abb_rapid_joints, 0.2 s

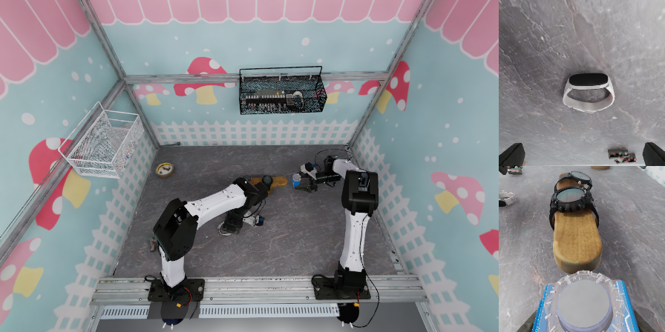R joints -6 138 102 -64 -69 -101, 441 -195 64, 4 94 -35, 100 -4 0, 65. L joints -49 108 85 -79 -16 49, 234 111 91, 7 33 -94, -99 17 -1, 92. Camera -112 34 888, 62 0 -78, -1 -100 0
T_ROB_R: MoveAbsJ [-6.3,137.7,102.0,-64.3,-69.5,-101.2], vmax, fine, tool0;
T_ROB_R: g_MoveTo 64.9;
T_ROB_L: MoveAbsJ [-48.9,107.6,84.6,-78.7,-15.9,49.3], vmax, fine, tool0;
T_ROB_L: g_MoveTo 92.4;

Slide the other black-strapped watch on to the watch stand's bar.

T_ROB_R: MoveAbsJ [-6.1,137.5,102.0,-65.8,-72.0,-101.7], vmax, fine, tool0;
T_ROB_R: g_MoveTo 52.8;
T_ROB_L: MoveAbsJ [-48.9,109.0,85.0,-80.6,-16.6,48.6], vmax, fine, tool0;
T_ROB_L: g_MoveTo 93.6;
